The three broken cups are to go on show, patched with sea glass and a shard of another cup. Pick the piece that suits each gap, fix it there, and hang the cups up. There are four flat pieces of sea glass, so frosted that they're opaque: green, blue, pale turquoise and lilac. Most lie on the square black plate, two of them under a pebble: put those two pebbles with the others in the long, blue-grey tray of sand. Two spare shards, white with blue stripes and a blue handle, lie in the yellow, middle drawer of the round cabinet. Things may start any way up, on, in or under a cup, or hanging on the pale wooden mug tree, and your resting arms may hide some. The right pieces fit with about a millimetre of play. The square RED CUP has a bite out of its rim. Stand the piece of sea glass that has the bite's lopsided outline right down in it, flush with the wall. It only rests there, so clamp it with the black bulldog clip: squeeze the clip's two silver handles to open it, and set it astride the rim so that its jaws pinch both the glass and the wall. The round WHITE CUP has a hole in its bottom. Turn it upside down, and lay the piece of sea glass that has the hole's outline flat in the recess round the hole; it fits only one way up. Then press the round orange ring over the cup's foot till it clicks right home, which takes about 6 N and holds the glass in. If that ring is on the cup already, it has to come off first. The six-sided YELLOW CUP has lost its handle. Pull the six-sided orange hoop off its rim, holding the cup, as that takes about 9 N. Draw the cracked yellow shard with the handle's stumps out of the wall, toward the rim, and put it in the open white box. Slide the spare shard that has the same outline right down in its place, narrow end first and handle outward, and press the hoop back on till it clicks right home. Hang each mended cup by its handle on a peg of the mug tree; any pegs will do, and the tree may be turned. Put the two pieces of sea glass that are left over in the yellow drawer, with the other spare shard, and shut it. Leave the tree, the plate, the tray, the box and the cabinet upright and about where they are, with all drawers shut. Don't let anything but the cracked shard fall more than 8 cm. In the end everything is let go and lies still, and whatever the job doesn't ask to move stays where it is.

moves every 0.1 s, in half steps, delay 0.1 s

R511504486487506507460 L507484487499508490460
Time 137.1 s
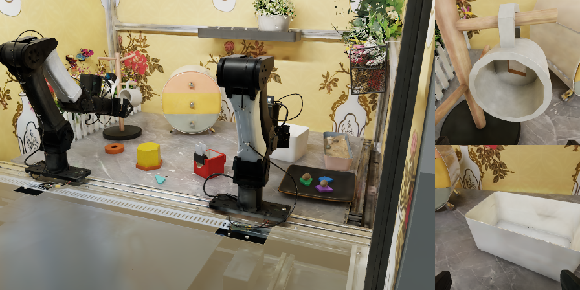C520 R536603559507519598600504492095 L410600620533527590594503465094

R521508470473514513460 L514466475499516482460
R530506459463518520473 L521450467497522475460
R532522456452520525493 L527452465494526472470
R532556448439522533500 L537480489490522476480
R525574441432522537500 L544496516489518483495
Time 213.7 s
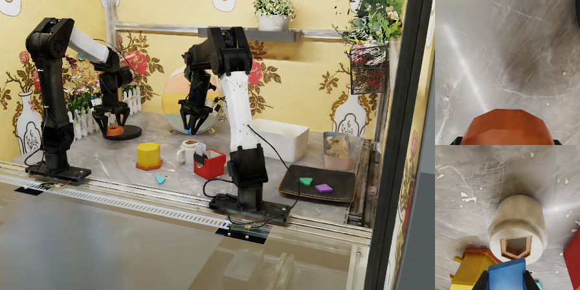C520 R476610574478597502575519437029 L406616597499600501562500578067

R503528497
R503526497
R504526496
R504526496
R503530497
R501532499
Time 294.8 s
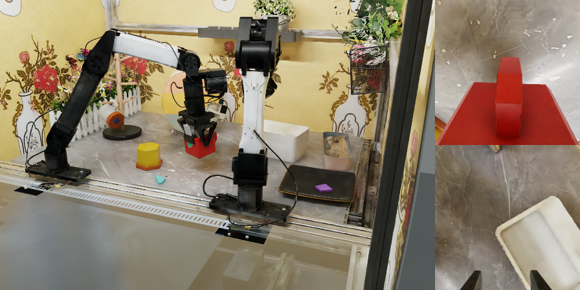C520 R527587586477583551588496547044 L482610553510599510567501426071

L473488581531480477490
L475480585534480472490
L479476581533482473490
R475504514508504503500 L479474581534482475490
R448508530517510506500 L485474578534482475490
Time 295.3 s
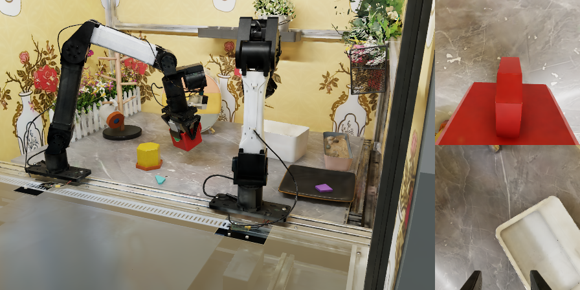C520 R527588586477583551589496546044 L472607564519595526574504433071

R428506544525514508500 L477478579534482475490
R442482544527514507500 L489482565528486480490
R451462555535518507500 L489478568530486479490
R448454561540522508500 L489476571531486477490
R434462564542524511500 L476476578533484476490
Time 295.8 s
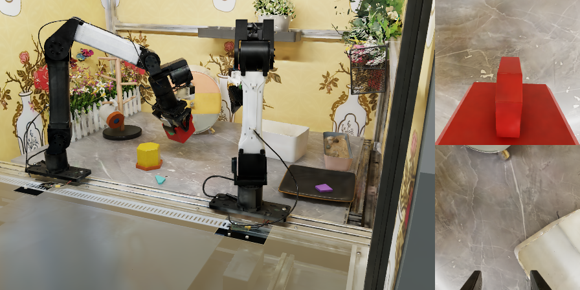C520 R513596592478578559591495541044 L464605575527587541581503441071

R445462552535518510500 L485476566528486480490
R449460557537520511500 L489470568530488479490
R449460562538522513500 L489470571533488479490
R435472565540524514500 L476472578534484477490
R445476552533518513500 L485472566530486482490
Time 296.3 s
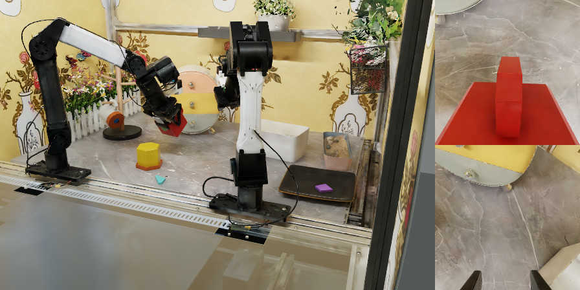C520 R501595599480568571594493533044 L457603583531580552585502447071

R448480555533520513500 L487466566533486479490
R446478559534524514500 L486464571534486477490
R436478567538526516500 L475464579535484476490
R446480551531518514500 L485464566531486480490
R452476554533520513500 L489460568533486479490
